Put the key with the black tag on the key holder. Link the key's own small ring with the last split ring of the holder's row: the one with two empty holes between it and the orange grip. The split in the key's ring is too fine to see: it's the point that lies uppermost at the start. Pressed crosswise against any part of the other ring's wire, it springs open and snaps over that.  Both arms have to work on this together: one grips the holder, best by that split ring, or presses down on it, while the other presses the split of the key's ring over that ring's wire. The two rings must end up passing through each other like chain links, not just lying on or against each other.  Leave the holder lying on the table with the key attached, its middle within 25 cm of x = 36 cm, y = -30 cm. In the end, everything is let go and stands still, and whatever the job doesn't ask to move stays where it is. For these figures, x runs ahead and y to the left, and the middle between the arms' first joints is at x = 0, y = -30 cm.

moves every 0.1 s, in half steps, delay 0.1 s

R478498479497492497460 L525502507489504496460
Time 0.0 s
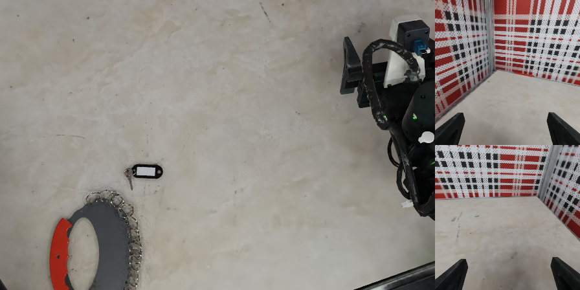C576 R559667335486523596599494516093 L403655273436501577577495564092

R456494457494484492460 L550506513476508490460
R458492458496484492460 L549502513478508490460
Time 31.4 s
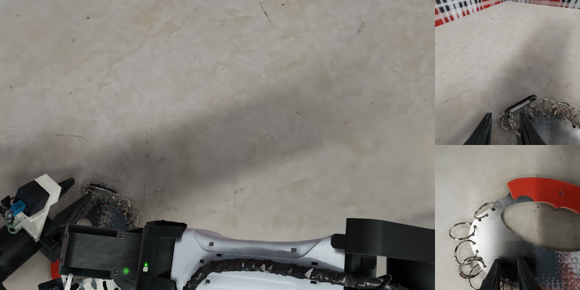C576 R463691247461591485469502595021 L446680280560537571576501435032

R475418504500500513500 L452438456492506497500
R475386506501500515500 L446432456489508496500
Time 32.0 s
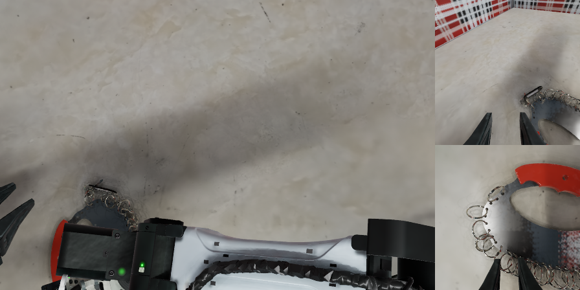C576 R468684247468593484469505595021 L434668275559539571576501435032

R468410512501500528500 L516500484494506494500
R468412514503500529500 L513498488498504495500
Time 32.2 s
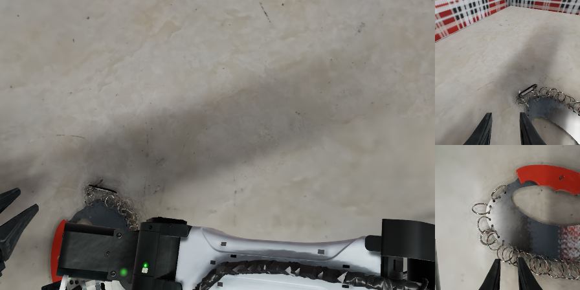C576 R469682247468594484469505595021 L435669274560539570576500435032

R469412515503500529500 L510496491
R471412515502500530500 L506494496
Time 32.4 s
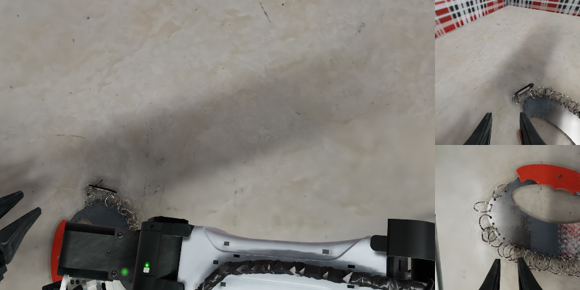C576 R469681247468594485469505595021 L436669273561539569575498434032

R469418515503498529500 L505496498
R468426514501498528500
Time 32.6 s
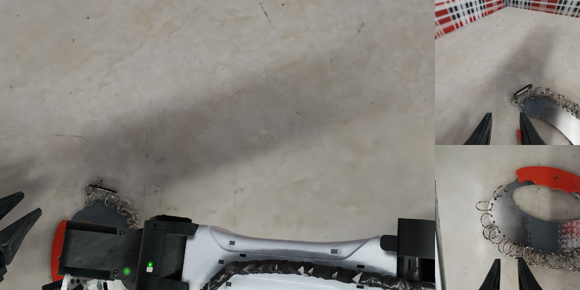C576 R470679247468593485469505595021 L436668273562538569575498434032

R464432513501498528500
R461432510501498528500
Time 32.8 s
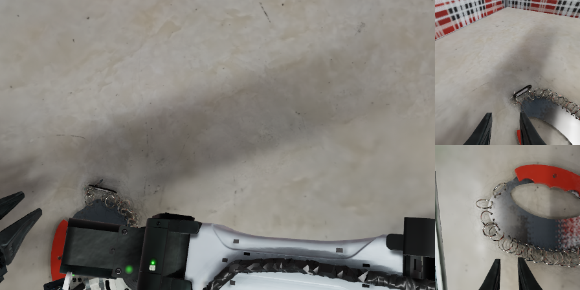C576 R470679248468593485469505595021 L437668273562538569575498434032

R461432510501498528500
R461432508501498528500
